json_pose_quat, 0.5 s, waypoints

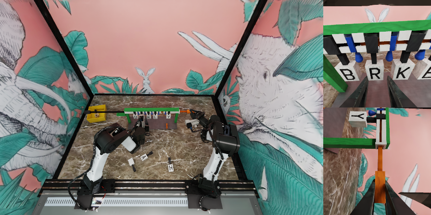R 446 -272 160, 77 64 -1, 1 0 100, 18. L 424 73 85, 100 1 -9, 1 -100 -2, 41. Camera -118 -55 897, 63 -1 -78, 0 -100 1
{"right": {"position": [0.446, -0.272, 0.160], "rotation": [0.298, 0.304, 0.642, 0.638], "gripper": 0.018}, "left": {"position": [0.424, 0.073, 0.085], "rotation": [0.011, -0.740, 0.006, -0.673], "gripper": 0.041}}

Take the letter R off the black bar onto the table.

{"right": {"position": [0.445, -0.271, 0.160], "gripper": 0.014}, "left": {"position": [0.430, 0.073, 0.089], "rotation": [0.010, -0.738, 0.003, -0.675], "gripper": 0.040}}
